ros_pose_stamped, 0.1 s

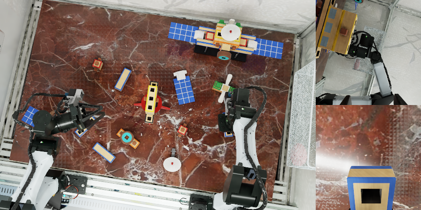R 317 -307 57, -1 0 -100, 22 -98 0, 31. L 270 159 238, 44 -90 -5, 30 10 95, 39. Camera 126 -62 1361, 17 3 -98, 15 -99 0
right_pose: {position: {x: 0.3170, y: -0.3075, z: 0.0566}, orientation: {x: -0.994, y: -0.111, z: 0.004, w: 0.000}}
right_gripper: {position: 0.0307}
left_pose: {position: {x: 0.2701, y: 0.1585, z: 0.2379}, orientation: {x: 0.668, y: 0.276, z: 0.047, w: 0.689}}
left_gripper: {position: 0.0390}

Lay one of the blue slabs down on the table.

right_pose: {position: {x: 0.3138, y: -0.2782, z: 0.0545}, orientation: {x: -0.968, y: -0.249, z: 0.000, w: -0.001}}
right_gripper: {position: 0.0000}
left_pose: {position: {x: 0.2700, y: 0.1585, z: 0.2377}, orientation: {x: 0.668, y: 0.277, z: 0.047, w: 0.689}}
left_gripper: {position: 0.0386}
